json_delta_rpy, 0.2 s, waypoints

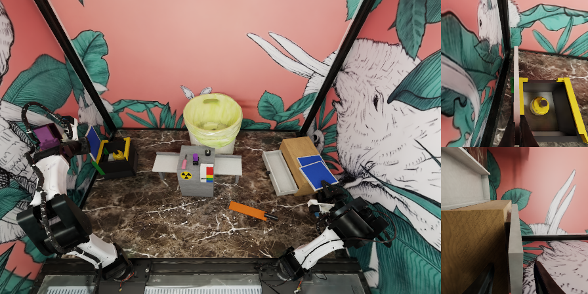R 289 -493 148, 94 34 0, 1 -2 100, 44. L 428 508 256, 79 13 -60, 17 -99 0, 6. Camera -122 -35 904, 63 -3 -77, -1 -100 3

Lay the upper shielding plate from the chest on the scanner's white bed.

{"right": {"position": {"x": 0.1, "y": -0.1, "z": 0.0}, "rotation": {"roll": 0.0, "pitch": 0.0, "yaw": -0.1}}, "left": {"position": {"x": -0.9, "y": 4.0, "z": -14.4}, "rotation": {"roll": 0.1, "pitch": -1.9, "yaw": 0.5}, "grip": 0.00}}
